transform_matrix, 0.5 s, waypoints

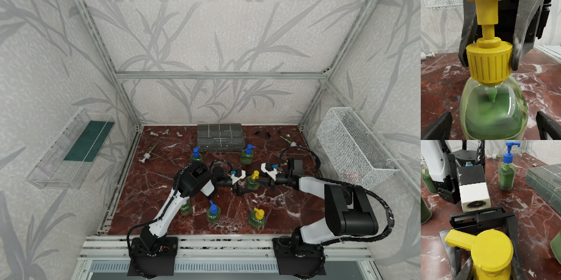R 284 -158 112, 26 90 -34, 96 -28 0, 32. L 285 -139 51, -4 -100 -2, -100 4 -1, 83. Camera -115 56 886, 64 1 -77, 1 -100 -1
right matrix: 0.092 0.961 0.261 0.284 0.325 -0.277 0.904 -0.158 0.941 0.002 -0.338 0.112; gripper: 0.032
left matrix: -0.013 -0.999 -0.040 0.285 -0.022 0.041 -0.999 -0.139 1.000 -0.012 -0.022 0.051; gripper: 0.083

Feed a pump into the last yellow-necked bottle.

right matrix: 0.081 0.961 0.265 0.284 0.325 -0.277 0.904 -0.158 0.942 0.013 -0.335 0.111; gripper: 0.000
left matrix: -0.008 -0.999 -0.043 0.284 -0.024 0.043 -0.999 -0.140 1.000 -0.007 -0.024 0.049; gripper: 0.082
